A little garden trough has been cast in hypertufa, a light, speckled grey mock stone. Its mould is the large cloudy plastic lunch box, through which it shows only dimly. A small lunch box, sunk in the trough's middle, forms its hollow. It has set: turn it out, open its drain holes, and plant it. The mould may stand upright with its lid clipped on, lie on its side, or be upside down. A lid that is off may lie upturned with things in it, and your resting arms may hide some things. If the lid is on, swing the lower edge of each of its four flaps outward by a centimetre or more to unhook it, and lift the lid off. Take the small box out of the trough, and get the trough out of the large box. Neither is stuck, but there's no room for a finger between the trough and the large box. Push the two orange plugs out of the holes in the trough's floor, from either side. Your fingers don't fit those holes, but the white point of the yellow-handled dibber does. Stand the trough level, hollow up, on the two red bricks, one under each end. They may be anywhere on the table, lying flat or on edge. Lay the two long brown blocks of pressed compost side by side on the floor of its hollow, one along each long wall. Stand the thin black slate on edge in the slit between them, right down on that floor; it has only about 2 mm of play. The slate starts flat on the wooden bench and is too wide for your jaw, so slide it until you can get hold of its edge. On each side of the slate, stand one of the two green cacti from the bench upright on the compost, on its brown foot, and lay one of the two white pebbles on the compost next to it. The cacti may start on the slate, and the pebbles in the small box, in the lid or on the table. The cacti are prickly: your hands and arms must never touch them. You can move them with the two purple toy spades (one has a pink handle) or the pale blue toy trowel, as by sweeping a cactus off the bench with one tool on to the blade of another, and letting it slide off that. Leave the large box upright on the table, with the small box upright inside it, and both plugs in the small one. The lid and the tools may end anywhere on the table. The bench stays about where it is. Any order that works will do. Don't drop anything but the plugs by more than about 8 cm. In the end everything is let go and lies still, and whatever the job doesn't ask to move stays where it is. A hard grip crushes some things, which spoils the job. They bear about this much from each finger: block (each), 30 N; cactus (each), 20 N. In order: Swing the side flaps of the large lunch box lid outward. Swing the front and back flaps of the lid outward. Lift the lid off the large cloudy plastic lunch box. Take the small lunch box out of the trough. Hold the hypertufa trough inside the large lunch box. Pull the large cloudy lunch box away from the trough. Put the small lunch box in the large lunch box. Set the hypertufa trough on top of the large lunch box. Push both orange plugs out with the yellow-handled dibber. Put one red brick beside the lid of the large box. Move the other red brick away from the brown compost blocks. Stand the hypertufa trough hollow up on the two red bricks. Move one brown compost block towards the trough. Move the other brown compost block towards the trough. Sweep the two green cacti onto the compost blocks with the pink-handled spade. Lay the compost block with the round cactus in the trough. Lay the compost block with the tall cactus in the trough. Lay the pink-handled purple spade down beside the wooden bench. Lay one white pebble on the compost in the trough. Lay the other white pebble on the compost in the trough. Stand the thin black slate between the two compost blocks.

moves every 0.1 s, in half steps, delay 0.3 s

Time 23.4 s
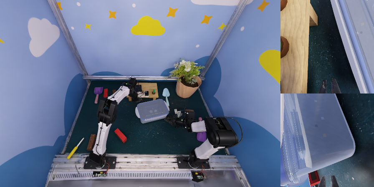C551 R557709355418541541537591482004 L510704394553584514501516401005

L501512490494500500500
L498508493
L498502493
L498500496
L498500496
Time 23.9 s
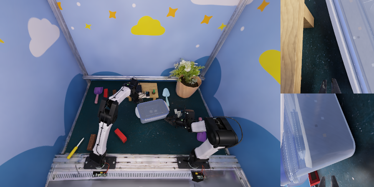C551 R557709355418541541537591482004 L512706392553584512501513401005

hold
hold
L500494500
L500494500
L500494500
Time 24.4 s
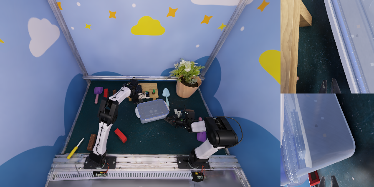C551 R557709355418541541537591482004 L512707392553584511501512401004

L499494501
L499494501
L499496501
L500494500
L501496501
L500496500
L499496501
R499500510 L504496490
R498500520 L506496479
R498502520 L503494467
R498508514 L506482467506500497500
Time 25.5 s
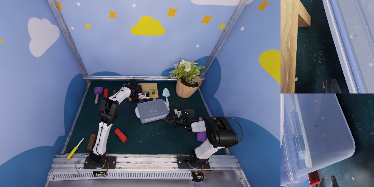C551 R557709355418541541537591482004 L512708391553584510501511401004

R499514501494500500500 L502478463
R499512501 L500482462
R499510501 L497486456
R500510503 L494490453
R500510503 L493490446
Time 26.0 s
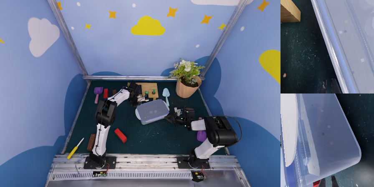C551 R557708358419540542537592484004 L509708384553584510502511401004

R500510503 L491492442
R500510503 L492494438494498497500
R500506503 L494494437489496495500
R500502506 L498494435481492491500
R499498507 L501494429477490487500
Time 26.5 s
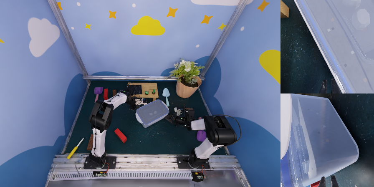C551 R557709358419541541537591482004 L505708374553584510503511401004

R497498509 L503492426474488484500
R497500509 L505490425474488484500
R496500507 L511488430473488482500
R495500506 L513486433473488482500
R493500507 L516486436473488482500
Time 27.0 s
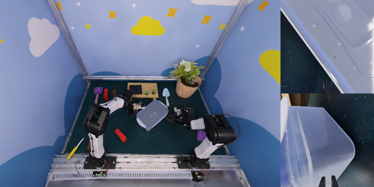C551 R557709359419541541537591482004 L503708362556583504510499400004

R492500509 L518484437474488481500
R490500507 L521484443474486481500
R490498507 L525482447475488480500
R490496507 L530482454475488480500
R493496507 L533480457477488478500
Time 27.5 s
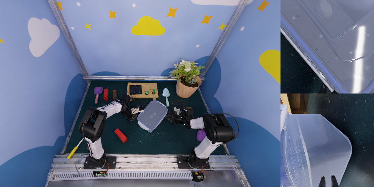C551 R556710361419541541537591481004 L502709350561579496519481404004

R492496506 L530480465477488478500
R492496506 L527480471478488479500
R493496504 L521482487485490483500
R494496503 L515484495493494490500
R514496497 L490482510497496492500
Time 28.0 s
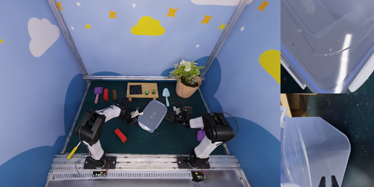C551 R556710362419542541537591480004 L505708341569571489525462411004

R532494489 L467480524497496492500
R536484482501496501509 L468470525487490485509
R533472476503494503509 L477464530478484482509
R512452467503482508525 L499462521470482477514
R497442459505474513520 L510466518462480476510
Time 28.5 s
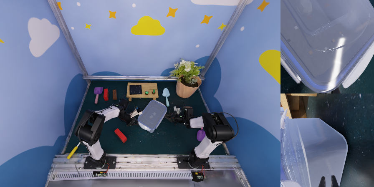C551 R559710362420542542537591479007 L501706342573568488527456415008

R490448444502470518529 L512470519457478476514
R486460427501468520519 L512470525455476477509
R482476417498466520515 L512470531457474476514
R480484416499466521506 L512472534455474475510
R474488431501472520500 L513478539455472475514
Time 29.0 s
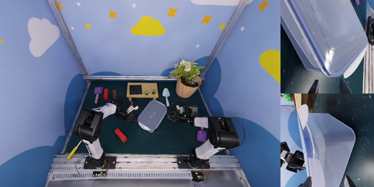C551 R560702356413537533534593486051 L501700346583554486531434431032

R469490446502478518500 L513482545458472474509
R476492461500484514500 L516486548458472474512
R482496467498490511500 L514494546460474473508
R491496475499494510500 L511508541457474473505
R492498476497494509500 L510514539457474476500
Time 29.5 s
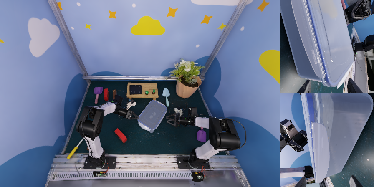C551 R557701348407531522530595491055 L503696351591540489530417453051

R494498478496494507500 L510512539460474476500
R492496479496494507500 L510508539467476477500
R494498480496496507500 L508502538475480480500
R495500485496498504500 L511496532487486485500
R498500490 L515492528495490487500
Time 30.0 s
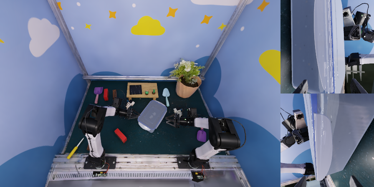C551 R556700347407529521528596492055 L505700355597525495524404484056

L518494519498492490500
R500496503 L519500512497492492500
L516502509498494496500
L513502509
L507502513
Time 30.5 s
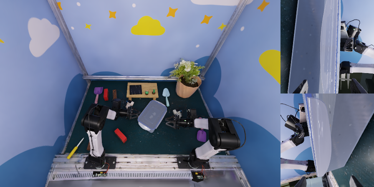C551 R556701345406527519526596490055 L507700358598517500517402495056

L505506513
L505508510
L505508510
L503508508
L503506506
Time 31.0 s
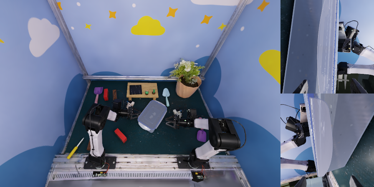C551 R556700345406527519526596490055 L508699358599516500516401496056

L502504504
hold
hold
hold
hold
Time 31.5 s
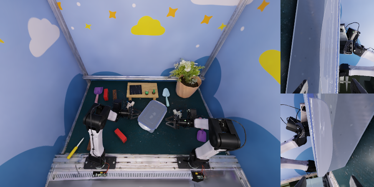C551 R556700345406527519526596490055 L508701359599517502517402494056

R501500520499508499500 L500498514509500505495
R501500540496518496500 L500498530519500512500
R502500551494524492496 L505496532519500512500
R504502551493526490500 L506496525516500509500
R506502547493526490500 L507500510507502507500
R504506539494522492500 L510500501504502504500
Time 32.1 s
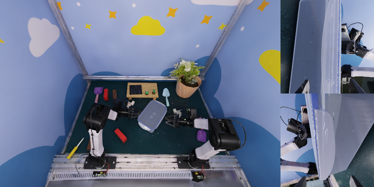C551 R555700349407528524526596487053 L509700363598520504521403488052

R500508533496516493500 L514496502
R498510528497514494500 L516496501
R501510523498510496500 L511496502
R498512520498508496500 L506494505
R494514519497506497500 L502496507
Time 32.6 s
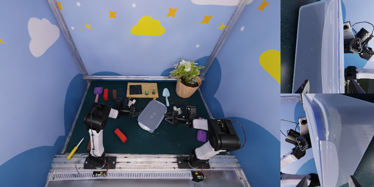C551 R554699354410532531528595483052 L511701363597523503523404486052

R489516517497506497500 L500496506
R493514516498506496500 L500496506
R501512517500506497500 L500496506
R503512514500506497500 L500496506
R505512513500506497500 L502496504
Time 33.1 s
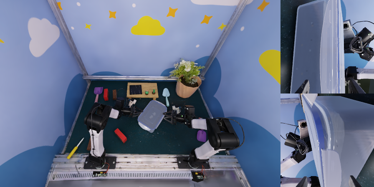C551 R552699356411532531527594482052 L511701363597523503523404485052

R506512511500504497500 L500496503
R505512510 L500496503
R504510507
R504504507
R503500506
